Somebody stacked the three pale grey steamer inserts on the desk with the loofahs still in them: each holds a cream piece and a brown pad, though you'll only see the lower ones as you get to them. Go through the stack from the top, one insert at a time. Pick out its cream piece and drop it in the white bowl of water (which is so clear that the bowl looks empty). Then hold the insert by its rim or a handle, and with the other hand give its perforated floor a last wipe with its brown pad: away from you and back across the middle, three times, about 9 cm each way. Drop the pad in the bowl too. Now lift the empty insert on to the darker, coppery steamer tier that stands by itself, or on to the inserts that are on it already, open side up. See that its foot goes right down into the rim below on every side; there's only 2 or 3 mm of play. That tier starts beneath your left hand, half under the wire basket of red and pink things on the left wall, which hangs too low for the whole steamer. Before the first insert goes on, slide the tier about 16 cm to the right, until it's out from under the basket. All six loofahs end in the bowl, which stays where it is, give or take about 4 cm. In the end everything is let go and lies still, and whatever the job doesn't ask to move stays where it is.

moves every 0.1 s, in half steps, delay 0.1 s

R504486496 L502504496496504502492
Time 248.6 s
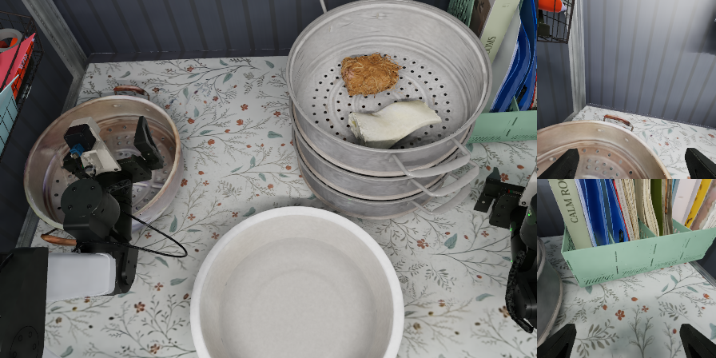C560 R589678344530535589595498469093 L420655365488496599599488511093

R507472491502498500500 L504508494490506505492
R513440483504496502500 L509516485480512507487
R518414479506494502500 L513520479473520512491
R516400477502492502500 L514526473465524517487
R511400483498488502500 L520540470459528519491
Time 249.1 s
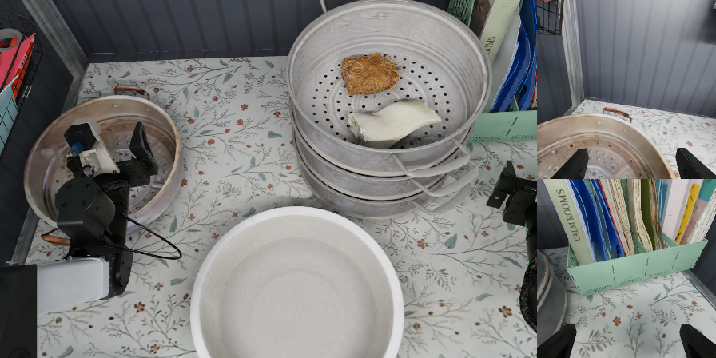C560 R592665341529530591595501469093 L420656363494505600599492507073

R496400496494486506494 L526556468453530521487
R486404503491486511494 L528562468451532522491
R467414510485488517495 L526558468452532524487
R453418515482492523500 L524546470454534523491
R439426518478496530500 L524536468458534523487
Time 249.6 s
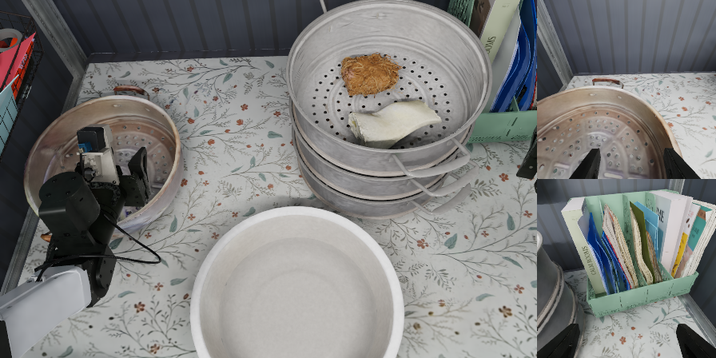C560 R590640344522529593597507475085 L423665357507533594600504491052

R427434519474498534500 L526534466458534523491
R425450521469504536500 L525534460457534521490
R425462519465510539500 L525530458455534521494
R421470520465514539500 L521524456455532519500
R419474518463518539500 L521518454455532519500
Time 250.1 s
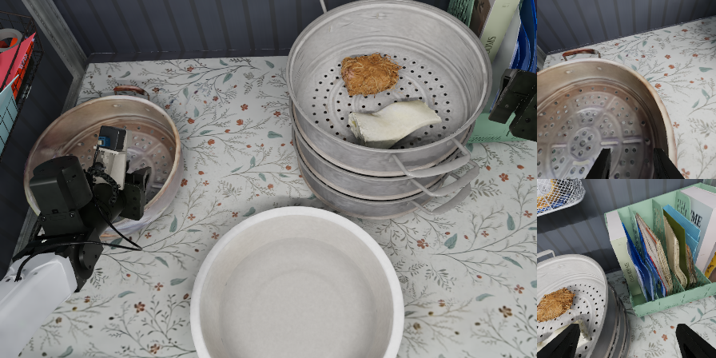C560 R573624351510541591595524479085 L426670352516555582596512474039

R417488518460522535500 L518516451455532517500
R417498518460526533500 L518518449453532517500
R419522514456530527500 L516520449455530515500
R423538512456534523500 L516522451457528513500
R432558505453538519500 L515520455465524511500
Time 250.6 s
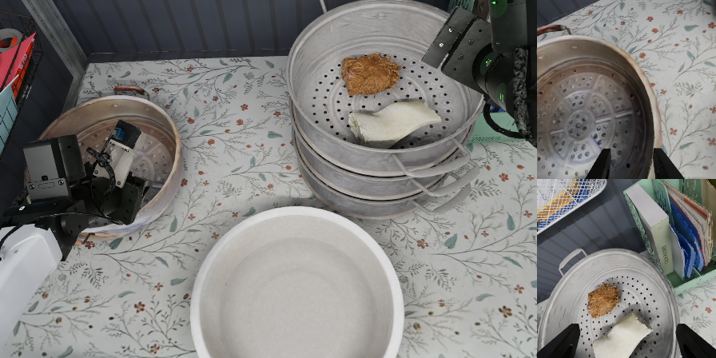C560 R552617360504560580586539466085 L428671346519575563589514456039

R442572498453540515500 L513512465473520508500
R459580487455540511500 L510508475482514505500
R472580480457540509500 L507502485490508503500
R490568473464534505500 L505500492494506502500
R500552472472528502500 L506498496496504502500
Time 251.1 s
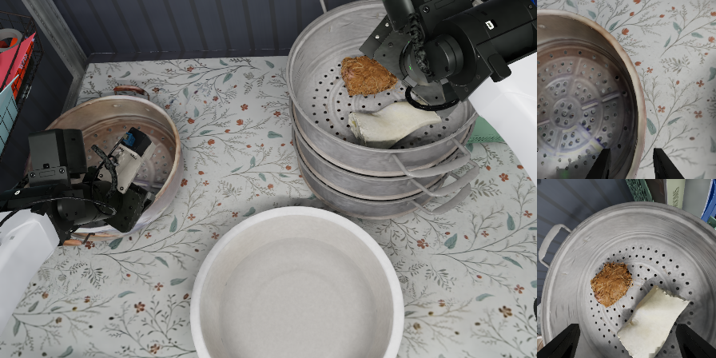C560 R537629364509578562573537442085 L429673341521583551585511448039

R508534473482520499500 L504496500
R509516479490512499500 L502496502
R507508487494508496500
R505506490496504496500
R505504492496504494500
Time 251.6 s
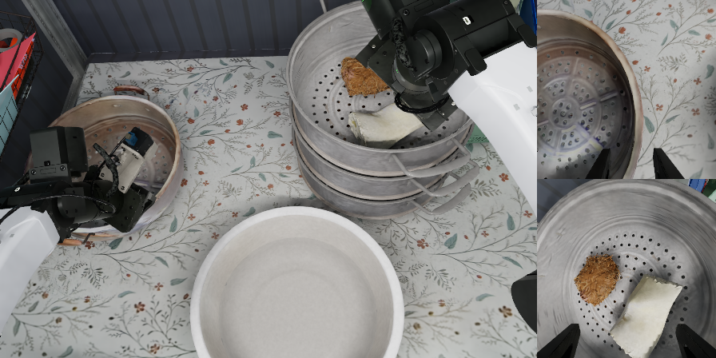C560 R537634361512584554566534433085 L429673341521584549584511446039

R504504494496502494500
R504504496
R506506498
R506504498
R504502500
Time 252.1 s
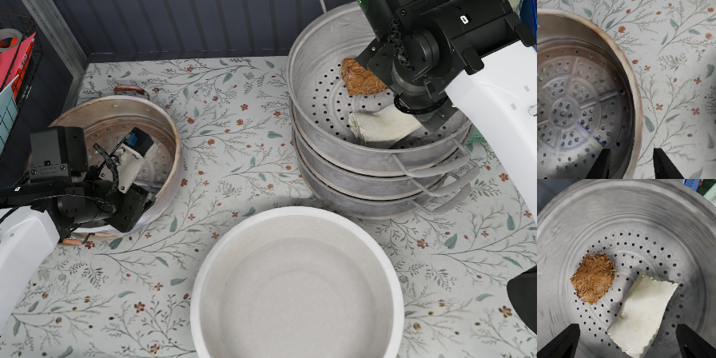C560 R537634360514584552566531432085 L429673341521584549584511446039

hold
hold
hold
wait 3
R504502506503504508500 L504506504500508500500
R509502507503510516500 L506516504500516500500
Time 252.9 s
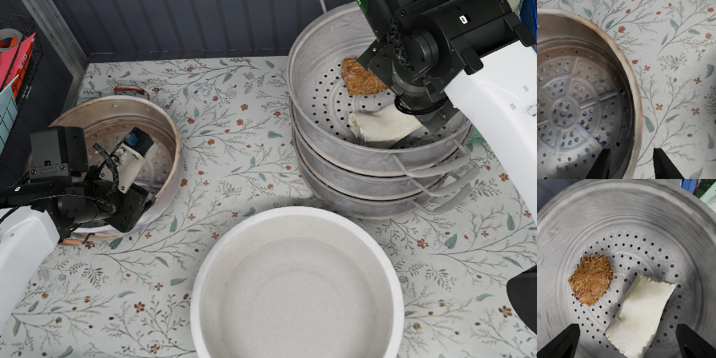C560 R538635360515584552566531431085 L429673341521584549583511446039

R513506509498512526495 L511526507502526498500
R517496511499512536495 L515532509502532496500
R516506499490520529500 L517536511504528496500
R507524485483526519500 L513538511504520496500
R495544482477530510500 L511536511506512496500
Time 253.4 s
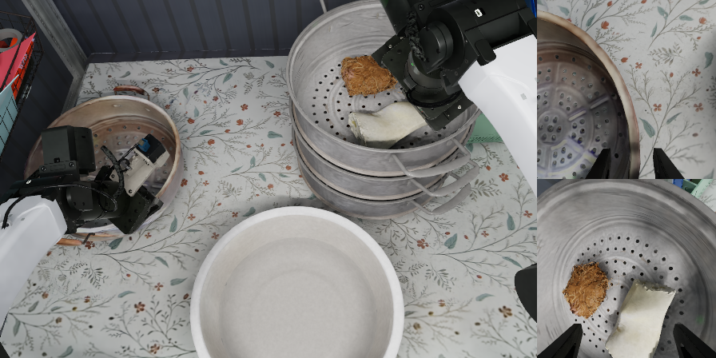C560 R542638362511587548556534424081 L431679342526586544575510435038

R491570483470534502500 L511542507504508496500
R493568486474526500500 L510544501502506496500
R501552482482516499500 L510540499502504494500
R507528483490510501500 L508528497502502494500
R505520492496506502500 L508516495502502494500
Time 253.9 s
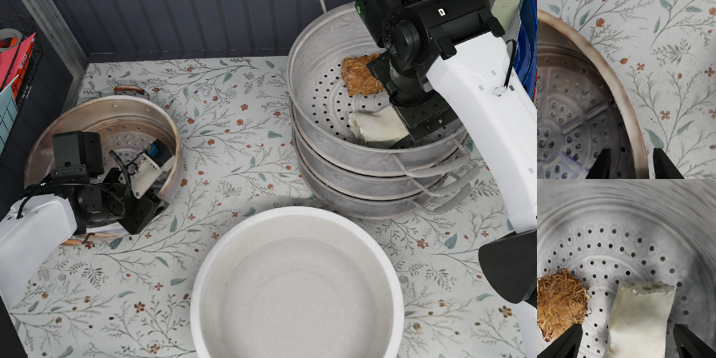C560 R540650361517593533543523413081 L431686345527585545573512433038

R500518502 L508510495
R500516506504502504500 L507510491
R500506506506502506500 L507512489498502494500
R501496508509502507500 L507512489498502494500
R499496508506500506500 L507512489
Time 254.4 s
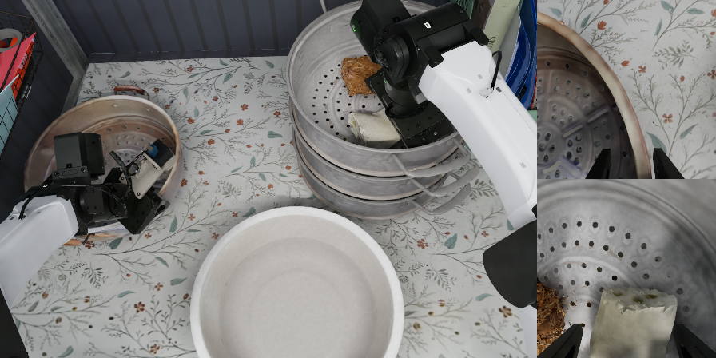C560 R540656361518594530542520412081 L432686345528584546573512433038

R497496508506500506500 L503508492
R496498506504500506500 L502504496
R498498504504500506500
R498498504
R496498504
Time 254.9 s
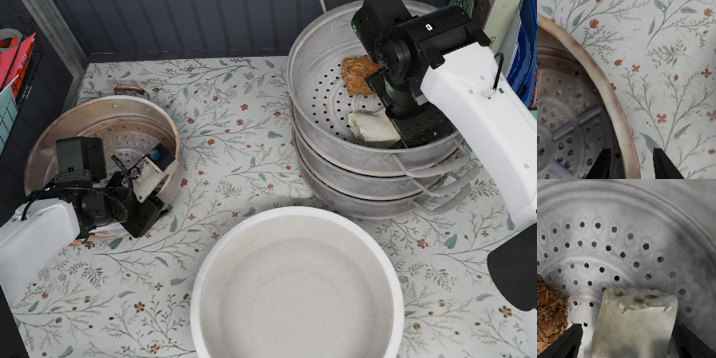C560 R540656361518593532542523412081 L433687344530584545573510432038

R496498504
hold
hold
hold
hold
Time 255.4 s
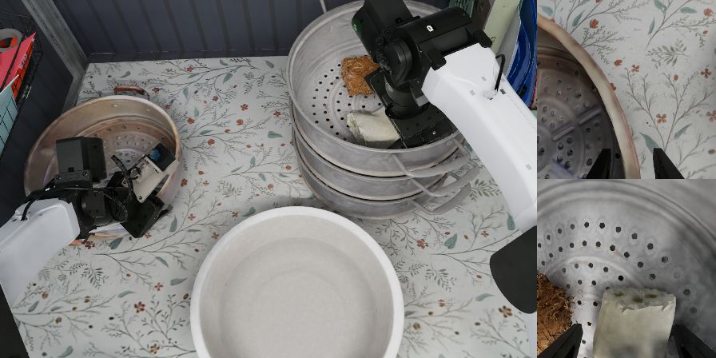C560 R540656362517593534542524413081 L433687344530584545573510432038

R500500498498500502460 L500500500500500500469
R500500498498500500460 L500500500500500500469
R502498496498500498460 L500500500500500500485
R504498496498500498460
R504498496498500498460
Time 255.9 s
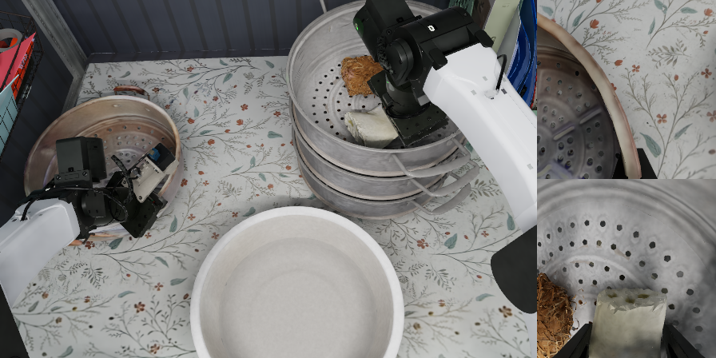C560 R540656362515593534542525413062 L433687344530584545573510432008

R504498496498500498460
R504498496
hold
R506484500500498498490 L514500495500504500500
R510470501502496500490 L529500492500510500500
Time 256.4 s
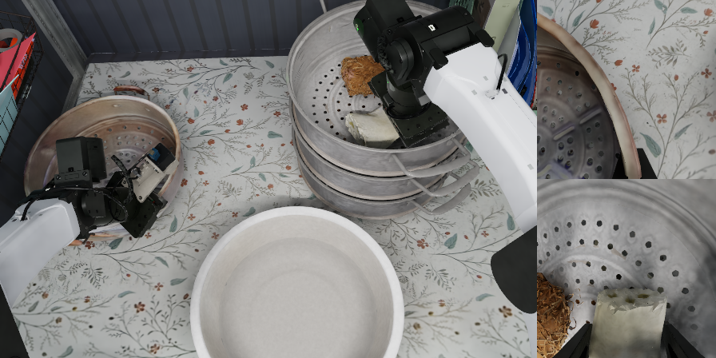C560 R540656362515593533542524412062 L433687344530584545573510432008

R516452503506496502490 L545500489500516500500
R522448498508494503490 L561500484500520500500
R512416499523498512490 L571500479498524500500
R500380500540500521490 L571500477498524498500
R469350488550498528490 L568500475496524498500
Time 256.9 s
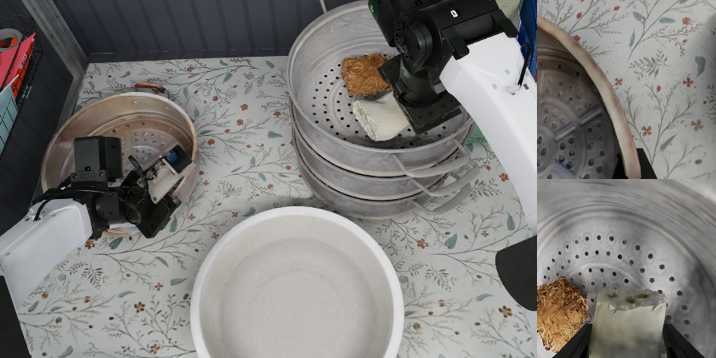C560 R542646363512591539541531414062 L442687343534584543565512425008

R442340480554498532490 L566500475496522498500
R416372452542492529490 L566500475496522498500
R392410426528486524490 L566500475496522498500
R390454398509482517490 L567500477496522498500
R397472385503480514490 L567500477496522498500
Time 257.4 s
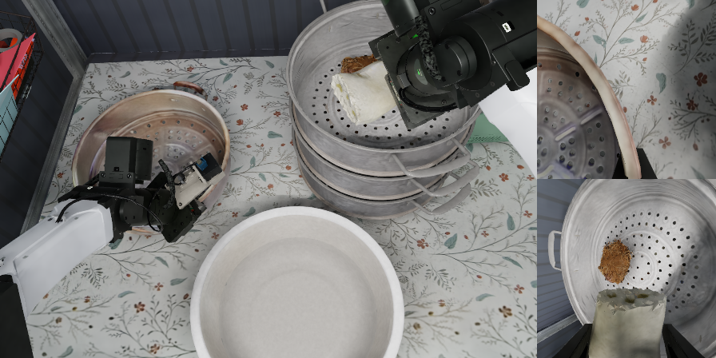C560 R530624353496581558539555426062 L452687340539584538556512418008

R409498376497482508490 L567500479496522498500
R416516370490484503490 L567500479496524498500
R423544379488488497490 L559500482496520498500
R430570389485492491490 L551500482496518498500
R441602410485498485490 L535500485496514498500
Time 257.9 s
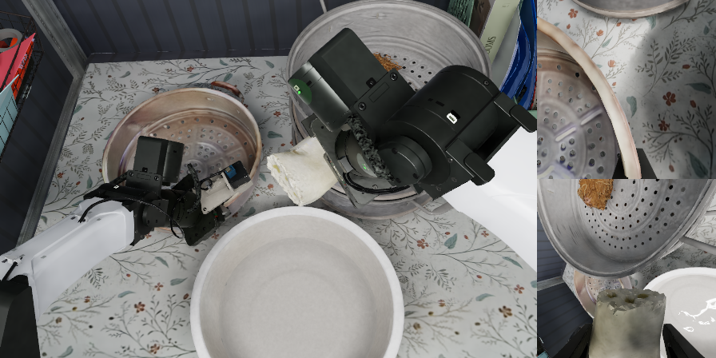C560 R507631324485587548552548429061 L464687337544584533544512411008

R447616428487502483490 L523500490496510500500
R457628455491508481490 L516500493496506500500
R458642475492510478490 L513500491496506500500
R469644494492510476490 L513500491496506500500
R478636502494510476490 L513500491496506498500
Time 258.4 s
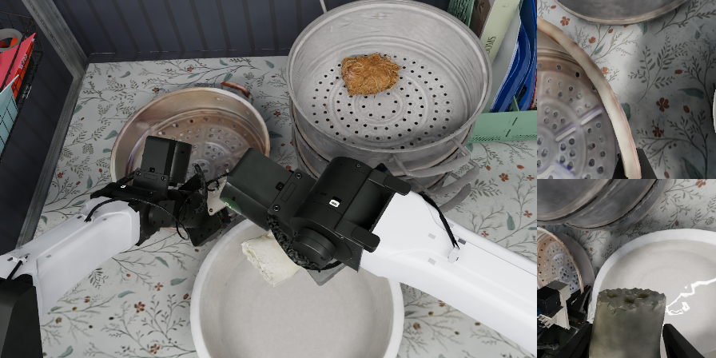C560 R499654312497593537558531425061 L465687337544584533543512410008

R489594509499508482490 L511500491496504500500
R495564508501506486490 L506500494
R500532506503502492520 L504500494
R504518504504502494520 L500500496
R504510502504500496518 L500500496
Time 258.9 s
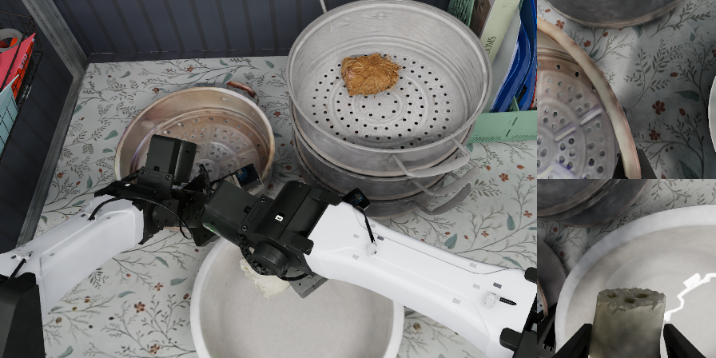C560 R496669313507594532557523421079 L467687337544584531541512410008

R506510500504500494500
R506510500504500494500
R506510500504500494500
R506510500
R504510498
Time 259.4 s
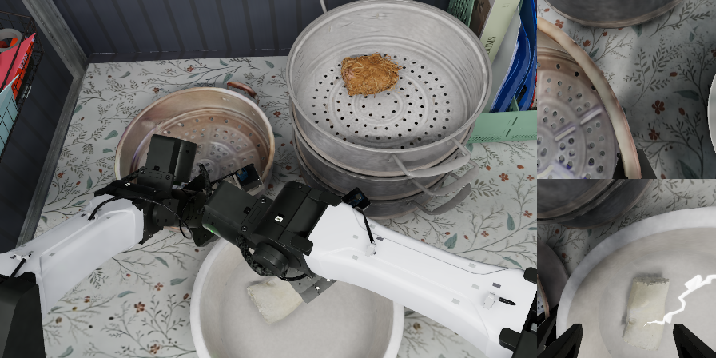C560 R497670313508594534557523421080 L467687337544584531541512410008

R502506500
R500504500
hold
hold
hold
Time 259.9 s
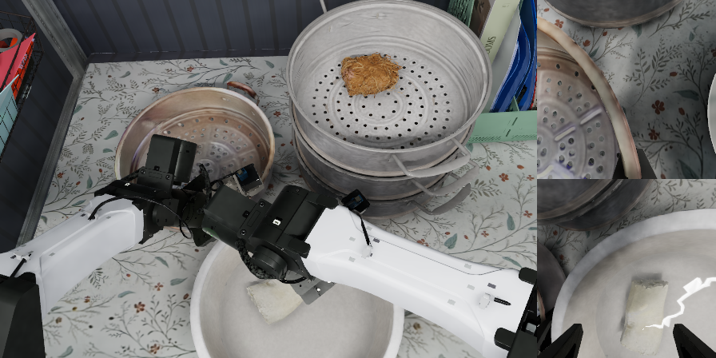C560 R497671313509593534558523422080 L467687337544584531541512410008

hold
R502484502502494500500 L500500500500500498518
R504470506504488498500 L500500500500500498518
R511434515508474493500 L498500502500500500512
R518400525509462489500 L495498510
R527368540513454489505 L493484509
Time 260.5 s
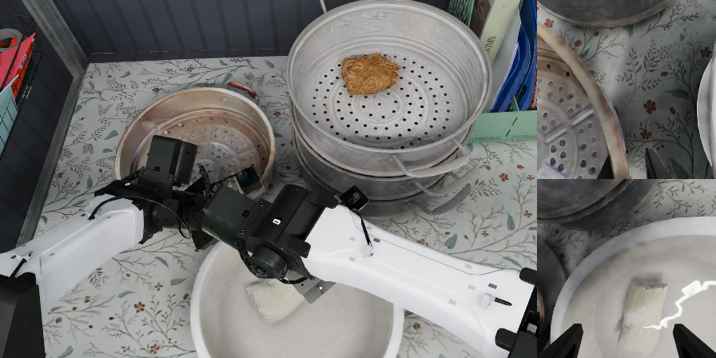C560 R497667314510593536565522427080 L468687335546584528540508409026

R540352547517448487505 L488470507
R558348554517448485505 L486450503
R564348555519446483500 L482432501506498502500
R562356560519446481500 L482420501508490499500
R563366564518446477500 L482416501506482498500
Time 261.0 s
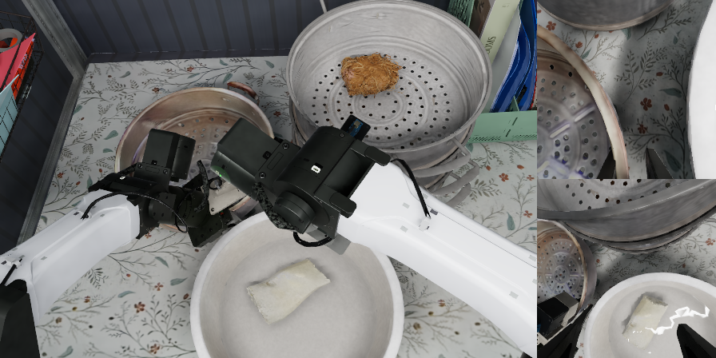C560 R503643326504588547584522451087 L467681334546585527540508408026

R564390574516446475500 L487410509502462496500
R562418586516446471500 L491404519498444494500
R557466598512446469505 L500394534497430492500
R550496607510446471505 L509390541495424492500
R540508615511444479500 L514392549495420490506
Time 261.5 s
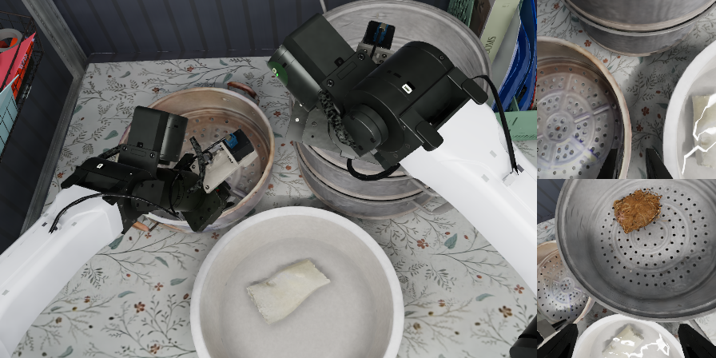C560 R515629341503583556596513475091 L469665336544583535559504419026

R533510622513442487500 L514396555493416490506
R525514626513440491500 L514412557491412493506
R522516631516438495500 L512426557487410493500
R513514617516440499500 L514432553489410491505
R508504606516444501500 L512434553491408491500
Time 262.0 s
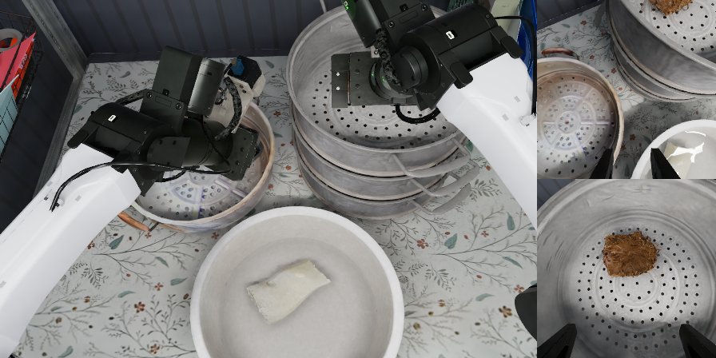C560 R529637366497582557600501504092 L481642347532581549589492454036

R496488579518454505500 L516444551495408488500
R488474561519462507500 L520452551497408486500
R483466537517472509500 L521472547501408486500
R482462525517480509500 L524482548505408486500
R483464519515486509500 L517496541507414489500
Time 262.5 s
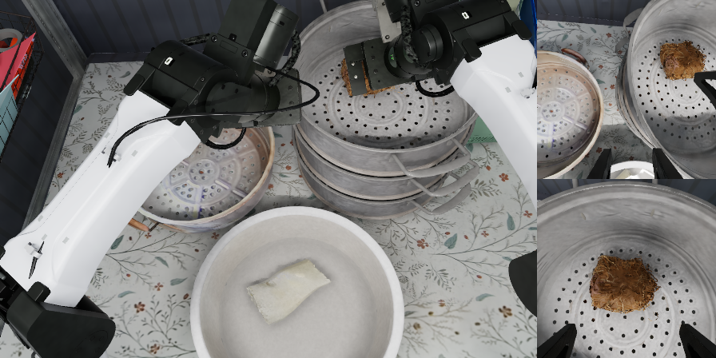C560 R530640375489581557598499520092 L492633355519580557598481494037

R487468517513490509500 L511504537509422491500
R489470515511492509500 L494508529510436495500
R491470515511494509500 L484506523510448499500
R493470513511494507500 L475498520510462503500
R497474510508496505500 L475490518512474505500
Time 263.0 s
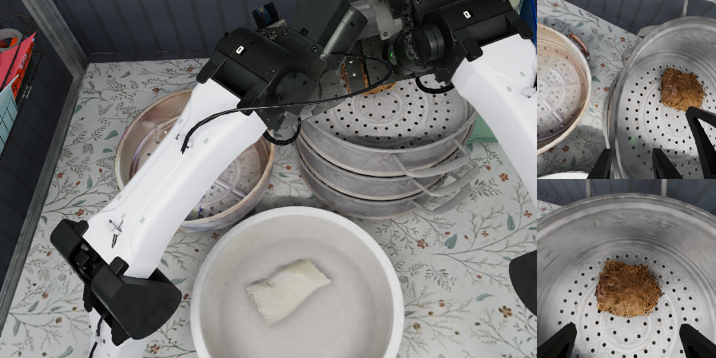C560 R529639376485580559597500524092 L499635359505580560593473527037

R496482506506498504500 L475490514510482505500
R498488502 L477492514511486507500
R500496498 L479492514511488507500
R502498498 L479492514511488507500
R502498496 L481492511509490507500
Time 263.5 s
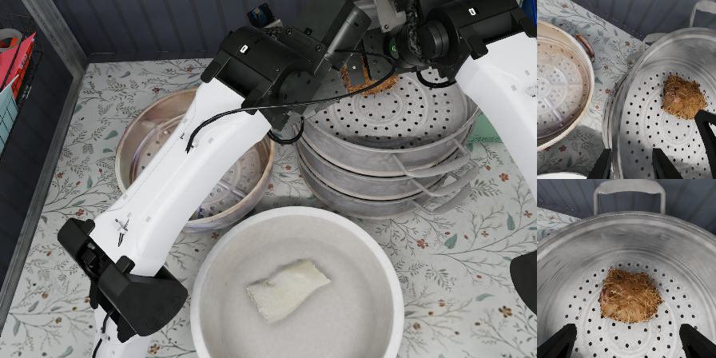C560 R528636377483577561597501526092 L498635360501579562591473533037

R502498496 L487490509508494505500
R502498496 L490488507506496502500
R502498496 L496492504
R502498496 L498492502
R502498496 L500492500
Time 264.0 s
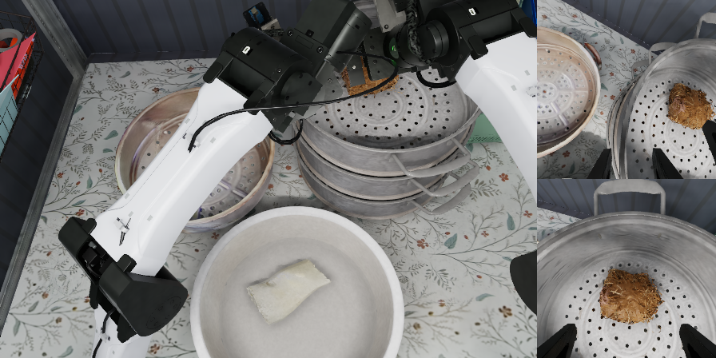C560 R528636377483577561597501526092 L496635361497577564590475535037

R502500496 L500494500
R502500496 L498494498
L500494498
R500496498 L500494498
R500494498 L500494498
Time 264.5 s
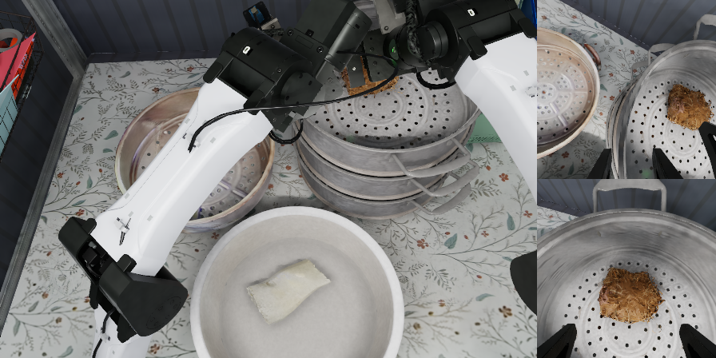C560 R528637377483578561597501526092 L496635361497577564590474535037

R500494498 L500494498
R500496498 L500494498
L498496498
L498496498
L500496498
hold
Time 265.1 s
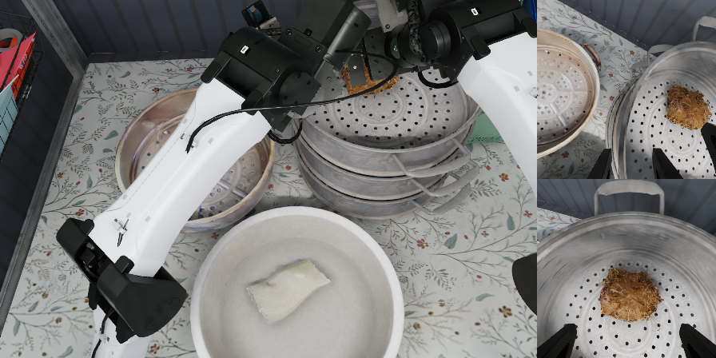C560 R529636377483577561597501526092 L496633361498576565590473535037

R500504500 L502506500
L502506502
R500504500 L502506502
R497512514498494502500 L504520504496500504500
R496522526498486504500 L507534508495500508500
R491540545500472502500 L505546512495500508500
R486564559500458498500 L505556516495500508500
R480582554496458494500 L505568518494500506500
